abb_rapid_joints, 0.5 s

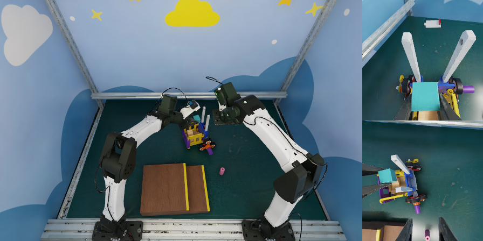R joints 29 101 107 -66 11 20, 392 -129 260, 52 6 -85, 10 -99 -1, 36. L joints -26 118 93 -14 37 29, 459 -23 172, 30 -81 -50, -94 -32 -4, 29. Camera -126 36 892, 63 1 -78, 0 -100 -1
T_ROB_R: MoveAbsJ [29.4,101.0,106.6,-65.6,10.8,19.6], vmax, fine, tool0;
T_ROB_R: g_MoveTo 36.0;
T_ROB_L: MoveAbsJ [-25.6,118.3,93.4,-14.0,37.4,29.1], vmax, fine, tool0;
T_ROB_L: g_MoveTo 29.2;

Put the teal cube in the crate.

T_ROB_R: g_MoveTo 35.8;
T_ROB_L: MoveAbsJ [-26.4,120.6,92.0,-13.0,39.2,29.4], vmax, fine, tool0;
T_ROB_L: g_MoveTo 0.0;
